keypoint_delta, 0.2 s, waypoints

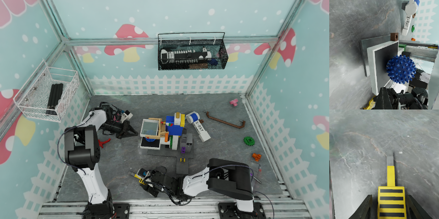R -96 871 254, -73 58 35, 41 -2 91, 52. L -152 772 465, 82 57 1, 57 -82 -10, 0. Camera 892, 0 77 63, 100 0 0

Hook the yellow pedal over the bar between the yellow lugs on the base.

R495505505499498499499500499
